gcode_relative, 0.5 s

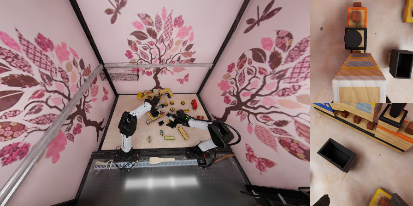R 280 -84 55, 32 61 -73, 87 -49 -3, 74. L 342 47 103, 14 -24 -96, -86 -50 0, 31. Camera -140 80 871, 64 -3 -77, -4 -100 0

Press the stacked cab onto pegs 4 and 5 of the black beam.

T1 G91 G1 X0.2 Y-0.1 Z-0.3 A0.0 B0.0 C0.0 S74.4
T2 G91 G1 X-1.0 Y1.5 Z-2.5 A0.0 B0.0 C0.0 S0.0
